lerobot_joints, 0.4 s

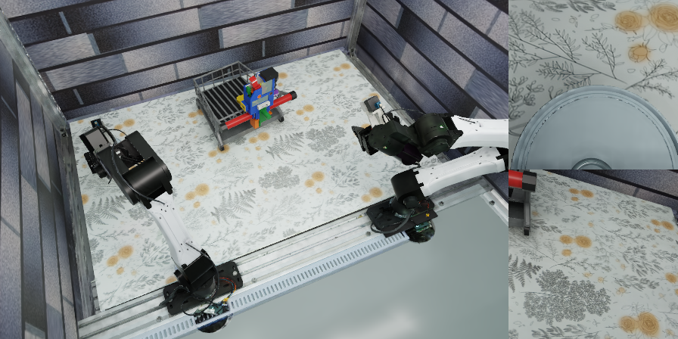R joints 72 32 39 -61 63 35, 183 -238 217, 92 -3 -39, 8 -96 26, 59. L joints 20 114 65 8 13 11, 498 442 49, 77 3 -64, 4 -100 0, 90. Camera -344 303 955, 55 -22 -81, -38 -92 0
{"right_j1.pos": 71.6, "right_j2.pos": 32.4, "right_j3.pos": 38.5, "right_j4.pos": -60.5, "right_j5.pos": 62.7, "right_j6.pos": 34.7, "right_grip.pos": 63, "left_j1.pos": 19.6, "left_j2.pos": 114.5, "left_j3.pos": 65.2, "left_j4.pos": 8.0, "left_j5.pos": 13.5, "left_j6.pos": 11.0, "left_grip.pos": 96}

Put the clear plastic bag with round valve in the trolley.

{"right_j1.pos": 71.6, "right_j2.pos": 32.4, "right_j3.pos": 38.5, "right_j4.pos": -60.5, "right_j5.pos": 62.7, "right_j6.pos": 34.7, "right_grip.pos": 64, "left_j1.pos": 18.8, "left_j2.pos": 117.6, "left_j3.pos": 68.1, "left_j4.pos": 9.2, "left_j5.pos": 13.0, "left_j6.pos": 10.7, "left_grip.pos": 97}
